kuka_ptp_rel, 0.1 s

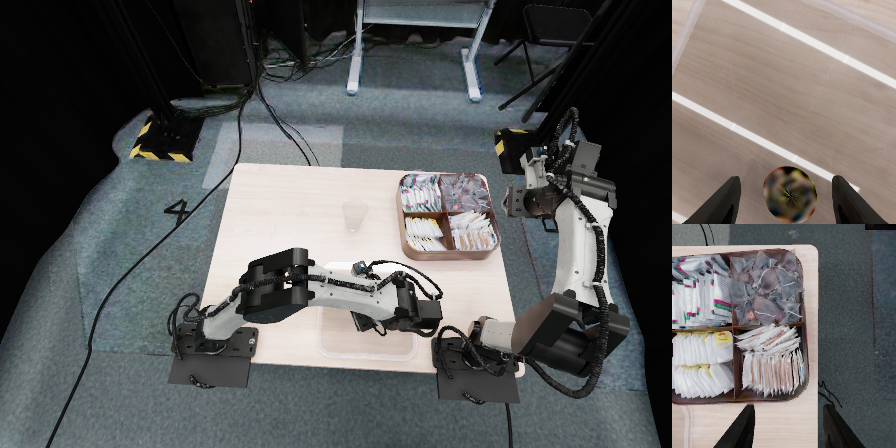R joints -18 73 72 -61 -11 -16, 296 -375 219, 50 4 -87, 2 -100 -3, 45. L joints -85 125 92 -68 -23 -114, 97 -50 32, 38 20 -90, 45 -89 -1, 59. Camera -186 20 909, 51 2 -86, 5 -100 1

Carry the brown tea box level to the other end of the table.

R: PTP_REL {A1 -0.34, A2 0.10, A3 -1.70, A4 2.15, A5 -0.47, A6 -0.36}
R: GRIP(42.1)
L: PTP_REL {A1 -0.16, A2 -0.12, A3 0.95, A4 -0.94, A5 -0.50, A6 0.18}
L: GRIP(59.5)
